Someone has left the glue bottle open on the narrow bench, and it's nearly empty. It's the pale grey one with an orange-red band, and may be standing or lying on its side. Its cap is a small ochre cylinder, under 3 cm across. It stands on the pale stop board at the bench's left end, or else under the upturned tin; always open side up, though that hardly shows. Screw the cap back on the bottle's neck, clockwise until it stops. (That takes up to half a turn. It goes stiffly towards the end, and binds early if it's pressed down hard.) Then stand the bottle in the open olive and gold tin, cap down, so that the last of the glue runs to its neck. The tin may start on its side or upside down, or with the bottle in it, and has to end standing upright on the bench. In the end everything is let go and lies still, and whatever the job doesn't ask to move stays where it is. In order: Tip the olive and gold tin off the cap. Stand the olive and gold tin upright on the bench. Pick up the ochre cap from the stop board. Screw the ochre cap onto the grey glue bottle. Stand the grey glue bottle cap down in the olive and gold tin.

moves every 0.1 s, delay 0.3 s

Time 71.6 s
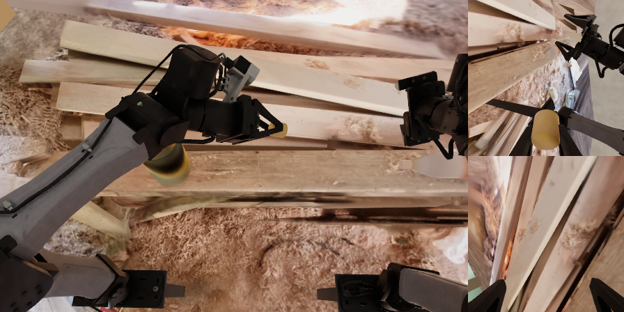C566 R592648344498578562521561424089 L517626319586551509552417478027

R539512492484500504500 L498500498491483496490
R529509492487500503500 L498498499494486496490
R526511488487499505500 L497497500494485496490
R526511484487499507500 L497496500493484495490
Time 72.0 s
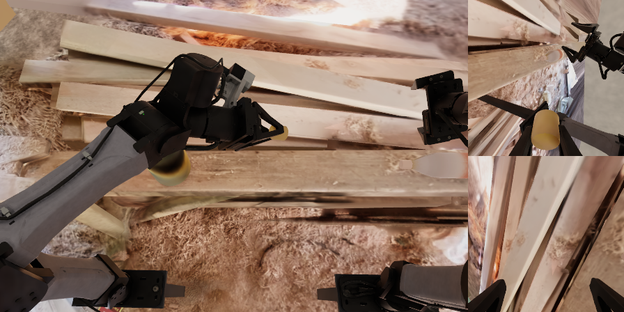C566 R603652344498585553519552417089 L518628317585552513553415492027

R537513484486500508500 L497497498491483495490
R527511485488500507500 L497496499494486495490
R523512482488499508500 L496496500494485495490
R522511480488499510500 L496497500493484495490
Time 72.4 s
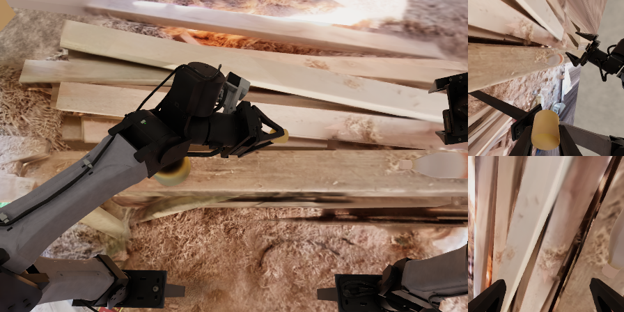C566 R614655343497590544515544411089 L518629316584552517551414506027

R531513478487500511500 L496498498492483494490
R524512480489501510500 L496497499494486494490
R519513476490500511500 L495497500494485494490
R518512473490500513500 L495496501493484493490
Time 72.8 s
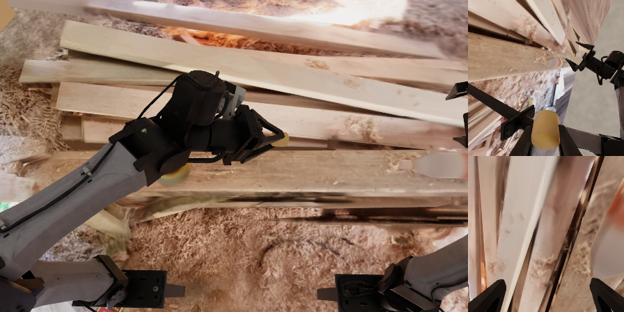C566 R625659341493593537511537408089 L518630315583551520548414519027

R526513472490501515500 L496496499492483493490
R520511475491501513500 L496495500495486493490
R514512473491500514500 L495495501495485493490
R508509473492499514500 L494496501495485493490
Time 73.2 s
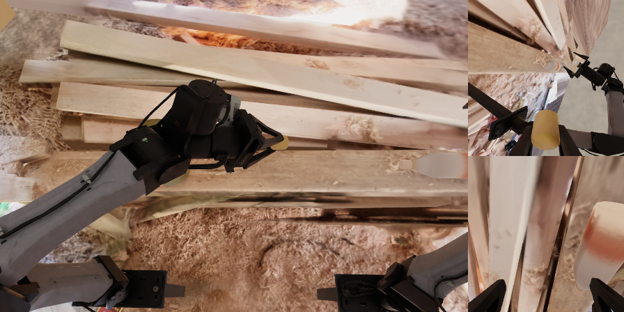C566 R636663336488594531505532405089 L518632314583551524543416532027

R509508474493500515500 L494496500494486493490
R509509473493501514500 L495494501495487493490
R503507477494501513500 L495494502497488494490
R498504481495500512500 L495494501498489494490
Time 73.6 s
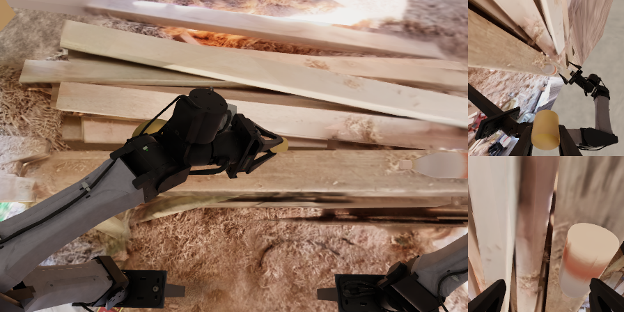C566 R644667331481595527501527404089 L518633313582550527537417542027

R496503483496500512500 L495495501499490495490
R497502484496500511500 L495495501500491495490
R497503484496501511500 L495494501500492495490
R496503484496500511500 L495494501500492495490
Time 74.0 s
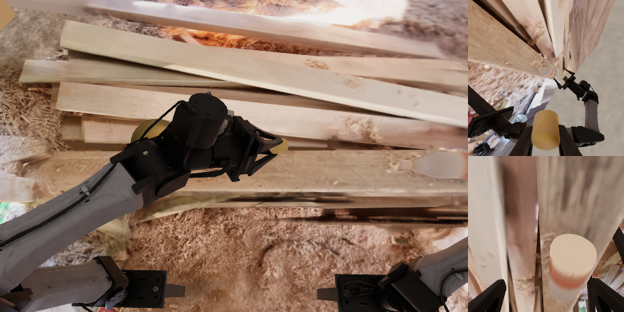C566 R648669327477594525499525403089 L518633313582550529533419548027

R496502484496500511500 L495494501501492496490
R496502484496501511500 L495494500501492496490
R494501486496501510500 L495494500501493496490
R492500488496501510500 L494494501502493496490
